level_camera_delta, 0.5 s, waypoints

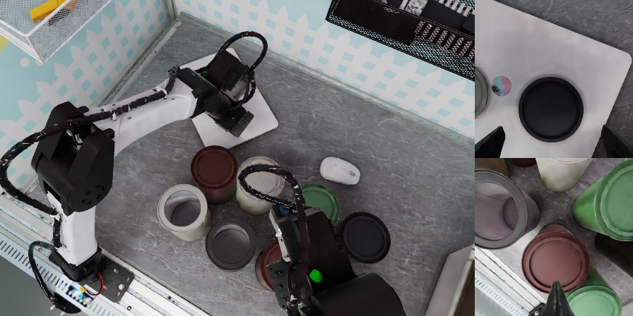R 103 564 23, -7 97 23, 94 -1 33, 0. L -9 700 404, 26 91 32, 76 2 -65, 99. Camera 762, 1 93 37, 100 -2 0

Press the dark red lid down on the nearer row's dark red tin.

R500501498499500500500 L507499511506499494501
